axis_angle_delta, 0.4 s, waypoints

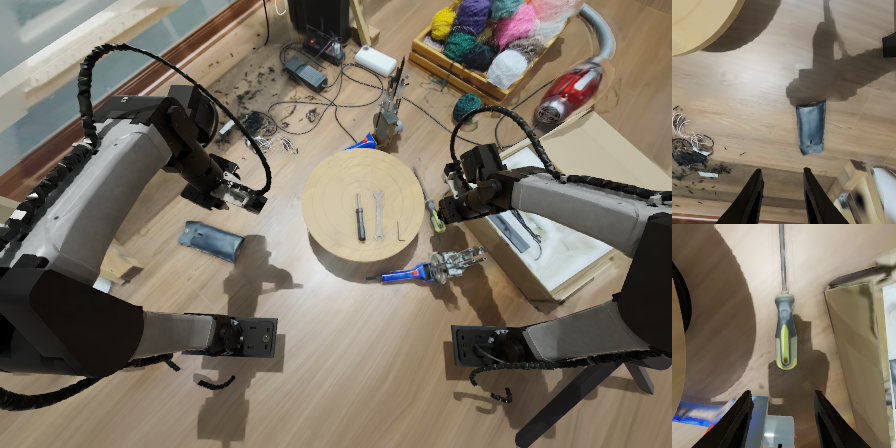R 323 -233 117, 14 3 -99, 24 -97 0, 52. L 289 307 258, -1 1 -100, -92 39 1, 35. Camera 77 57 762, 31 3 -95, 3 -100 -2

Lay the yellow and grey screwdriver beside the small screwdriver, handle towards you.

right position: 0.2 -0.2 -3.1; rotation: 0.10 0.04 0.99 1.7
left position: 0.0 0.0 0.0; gripper: 3.6
